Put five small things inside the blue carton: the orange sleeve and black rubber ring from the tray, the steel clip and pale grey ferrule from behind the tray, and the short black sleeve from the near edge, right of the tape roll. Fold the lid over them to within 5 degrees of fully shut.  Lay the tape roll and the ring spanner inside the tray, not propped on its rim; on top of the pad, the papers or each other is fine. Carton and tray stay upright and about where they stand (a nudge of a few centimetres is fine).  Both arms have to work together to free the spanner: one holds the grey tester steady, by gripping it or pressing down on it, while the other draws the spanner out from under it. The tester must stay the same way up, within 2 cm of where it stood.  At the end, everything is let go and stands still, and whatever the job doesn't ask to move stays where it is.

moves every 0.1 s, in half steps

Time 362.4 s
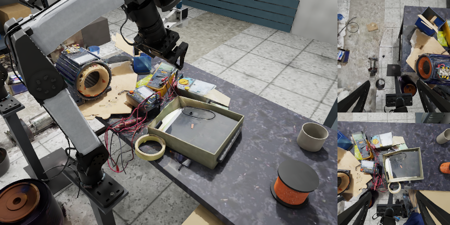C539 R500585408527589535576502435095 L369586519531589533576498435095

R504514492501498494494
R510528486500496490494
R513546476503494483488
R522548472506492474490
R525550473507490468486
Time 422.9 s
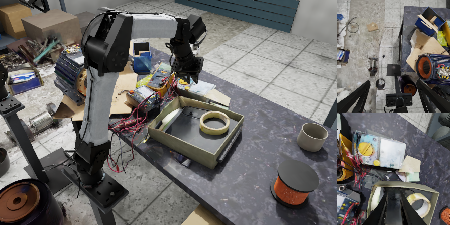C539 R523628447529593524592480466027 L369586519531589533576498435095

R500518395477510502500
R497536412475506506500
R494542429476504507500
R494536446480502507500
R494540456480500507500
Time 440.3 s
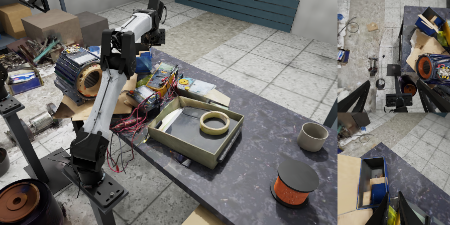C539 R485627524500573569600500500021 L369586519530589533576498435095

R577466425483522497500
R574466421483522497504
R575470419481522497500
R571472414481522497500
R570474412481522497500
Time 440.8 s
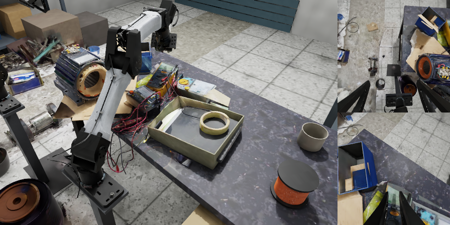C539 R498629511506581558599501489024 L369586519530589533576498435095

R565470408481520497500
R564466409482520498500
R561466406480520499500
R556470402479520498500
R551472399477520499500
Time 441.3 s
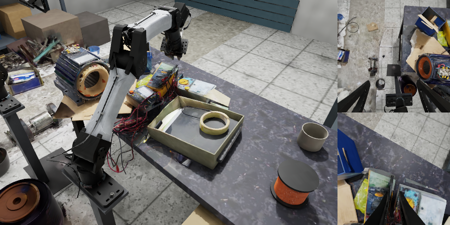C539 R509631497510588546597501477024 L369586519530589533576498435095

R547472396477520499500
R546468395477520499500
R544468391478520500500
R540468389477520502500
R537468389477518502500
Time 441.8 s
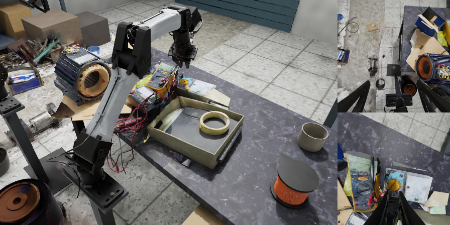C539 R517631481511594532594500467024 L369586519530589533576498435095

R533468389475518503505
R528472386475518503505
R522482385472516505500
R518490385470516506500
R512508406471512508500
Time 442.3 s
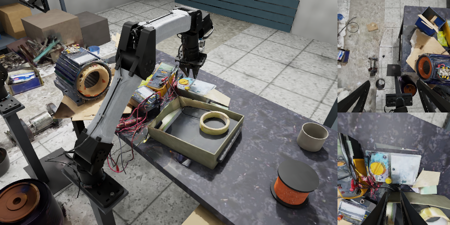C539 R523633464509598518590500457029 L369586519530589533576498435095

R505520423472510509500
R499524440476506507500
R497532453479504508500
R497540461479502508500
R498542465480502507500
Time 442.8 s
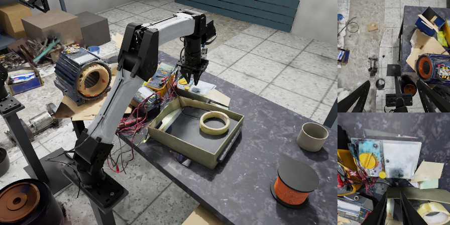C539 R523637459505599510589500455029 L369586519530589533576498435095

R498538465480502507500
R499530467483502507500
R501522470486502505500
R501522470486502505500
R501520473488502504500
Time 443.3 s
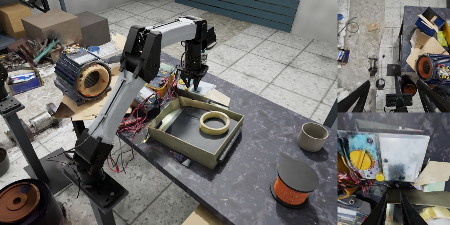C539 R523641458503600507589500455029 L369586519530589533576498435095

R499522471486502505500
R499520471486502505500
R498518472486502505500
R499510474488502504500
R502504474490502502500
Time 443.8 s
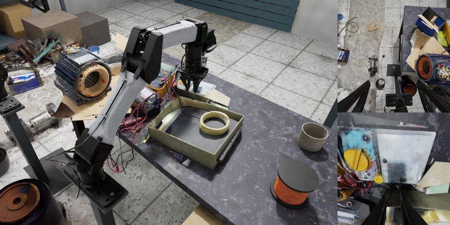C539 R523644458502600505589501455029 L369586519530589533576498435095

R503502476491502501500
R503502476491502501500
R503500476491502501500
R503500476491502501500
R503500476491502501500
R503502476490502500500
R503500476490502500500
R502502479493502500500
R501500480493502500500
R501500480493500500500
R499500481493500500500
R499500481493500500500
R499500481493502500500
R499500481493502500500
R499500481493500500500
R500502483493500500500
R500500483493500500500
R499500481493500500500
R499500481493500500500
R499500481493500500500
R499500481493500500500
R499514481490502502500
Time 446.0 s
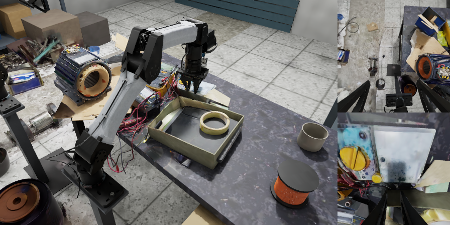C539 R523644457502600503589500455029 L369586519530589533576498435095

R497522482489502505500
R500524486491500504500
R500526490492500506500
R500522493493500505500
R500520493495500503500
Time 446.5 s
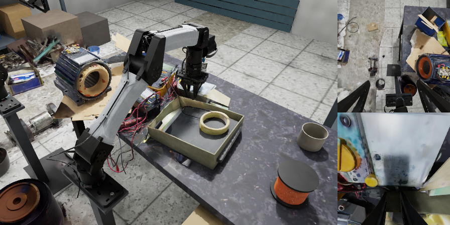C539 R523648455499600498589500454029 L369586519530589533576498435095

R499516496
R499516496495500503500
R498522494495500503500
R499520496495500503500
R499512496
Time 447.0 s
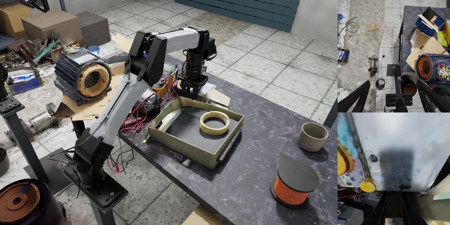C539 R522651454498600497589501454029 L369586519530589533576498435095

R500506497
R500504497
R500504497
R500504497
R502504496
R500506497
R500504497
hold
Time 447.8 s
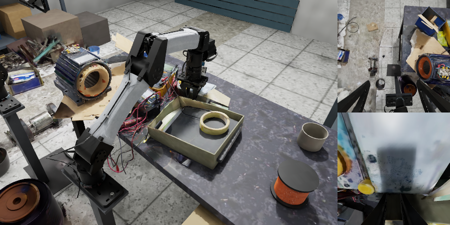C539 R522651454497600496589501454029 L369586519530589533576498435095

hold
R500506497
R499512496497500502500
R499514496
R499518496495500503500
R499514496
R499512496
R499508496498500501500
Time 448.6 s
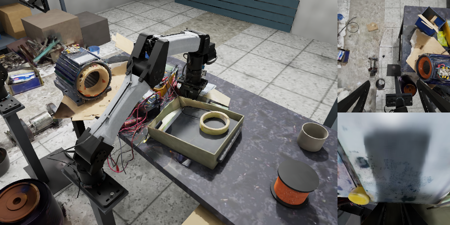C539 R522654454495600494589501454029 L369586519530589533576498435095

R499508496
R499512496497500502500
R498514497
R497516495
R498514497497500502500
R498510497
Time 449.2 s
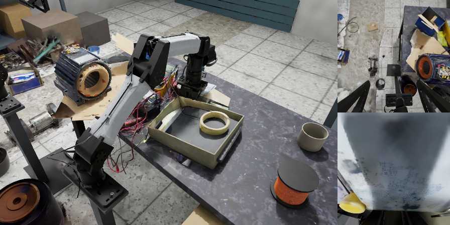C539 R522656453494600493589502454029 L369586519530589533576498435095

R498514497
R499516496497500502500
R500500500500500500500
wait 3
R500500500500500500495
R500500500500500500495
R500500500500500500494
R500500500500500500494
R500500500500500500494
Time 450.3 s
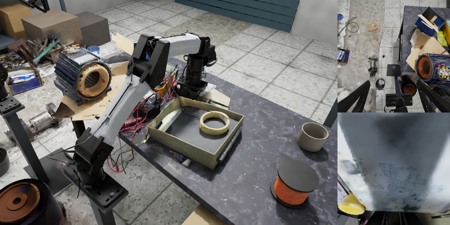C539 R522656453494600493589502454020 L369586519530589533576498435095

R500502500500500500494
R500500500500500500494
R500500500500500500494
R500500500500500500495
R500500500500500500495
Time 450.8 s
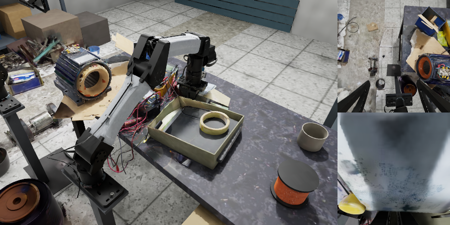C539 R522656453494600493589502454011 L369586519530589533576498435095

R500502500500500500495
R500502500500500500495
R499502498500500500495
R499502498500500500495
R497504500498500501495
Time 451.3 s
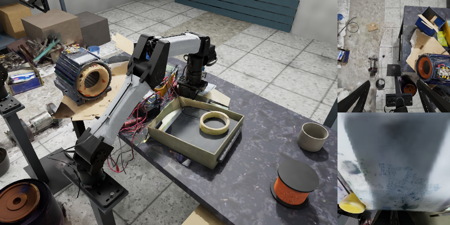C539 R522656453495600493589501454006 L369586519530589533576498435095

R497502500498500501495
R497502500498500501495
R497502500500500503507
hold
R497504500
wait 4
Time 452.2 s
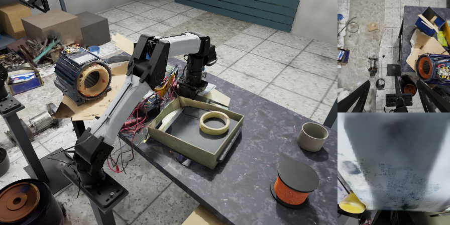C539 R522656453495600493589501454007 L369586519530589533576498435095

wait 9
R501482502505500497500
R505462507507500493500
R507430510514500488500
R511400512520500483500
R513362515526500477500
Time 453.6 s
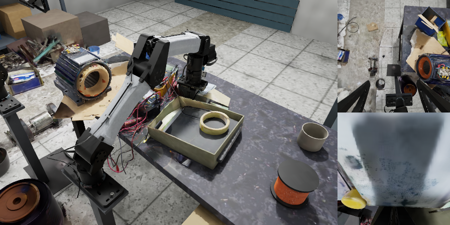C539 R522654453495600494589501454007 L369586519530589533576498435095

R516328523534500472500
R514354520529500475500
R506362530532496475500
R500372542533494474500
R491386565536490475500
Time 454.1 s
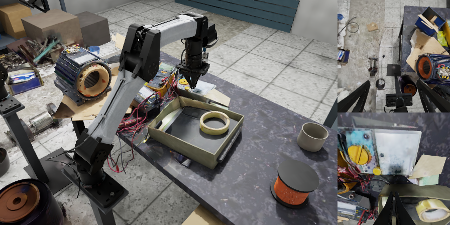C539 R524637456505600506589498454007 L369586519530589533576498435095

R486390585541486474500
R477408606543482477500
R474422613541482479500
R474432613541482481500
R474444613539482483500
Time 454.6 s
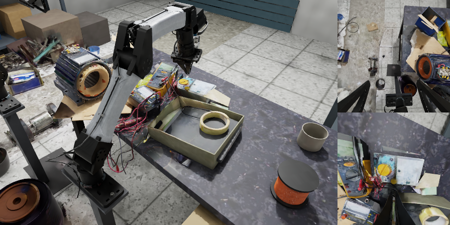C539 R519629471512597522593497463007 L369586519530589533576498435095

R471456613539482485500
R468468612537482486500
R464470613535482488500
R462466614535482488500
R458460615538482488500
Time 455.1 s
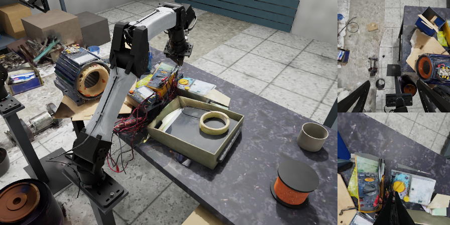C539 R512630487512593535596498473007 L369586519530589533576498435095

R456456611539482490500
R451452608539482490500
R449450609539482490500
R445450607539480490500
R442446606540480491500
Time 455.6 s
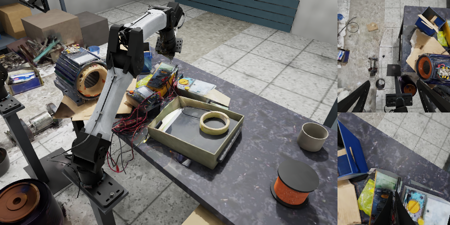C539 R502631503509587548599499483007 L369586519530589533576498435095

R437444602540480491500
R437440602541480493500
R433440600541480493500
R429438598541480493500
R426438593540480494500
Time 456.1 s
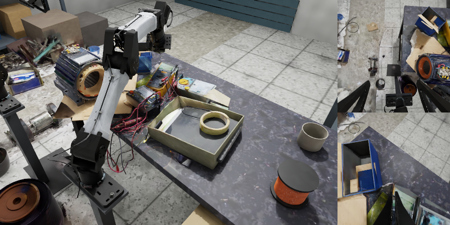C539 R489631516504580559600500494007 L369586519530589533576498435095

R424434590541480493500
R421434589541480496500
R419436583541480496500
R421452579538480498500
R424468573533482499500
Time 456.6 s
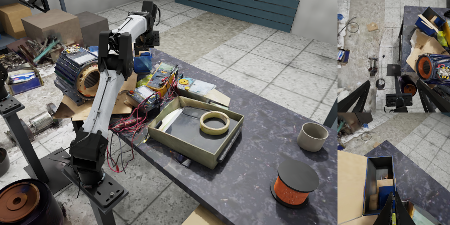C539 R475631528496573569600499506007 L369586519530589533576498435095

R440490561526486499500
R457498550522490500500
R471486539519492499500
R481478533519496499500
R486474529516496499500
